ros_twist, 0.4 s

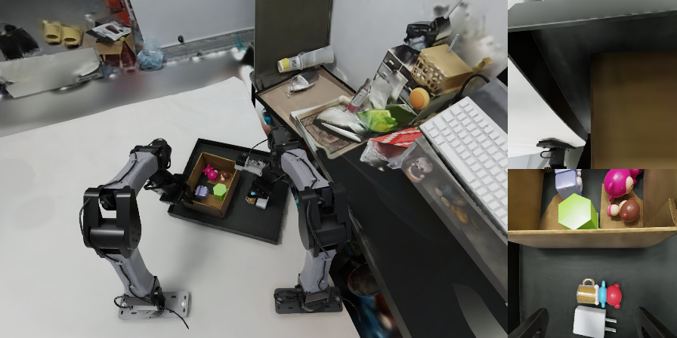R 355 -76 91, 4 51 -86, 94 -31 -14, 81. L 309 139 75, -15 -46 -87, 93 -37 3, 3. Camera -85 -50 945, 51 -3 -86, -3 -100 2

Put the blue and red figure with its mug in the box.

right_twist: {linear: {x: -0.006, y: -0.009, z: -0.060}, angular: {x: 0.01, y: -0.01, z: 0.01}}
right_gripper: {position: 0.081}
left_twist: {linear: {x: 0.000, y: 0.000, z: 0.000}, angular: {x: 0.00, y: 0.00, z: 0.00}}
left_gripper: {position: 0.000}
